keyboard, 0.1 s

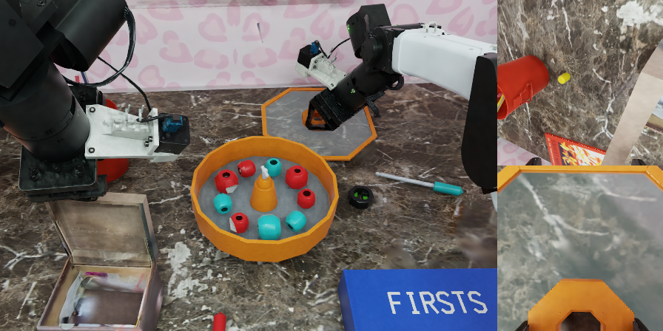R 141 507 654, -40 83 38, 69 1 72, 58. L -175 328 331, -6 91 42, 12 42 -90, 55. Camera 543, 0 70 71, 100 0 0

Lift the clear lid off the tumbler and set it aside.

R> r1 x11
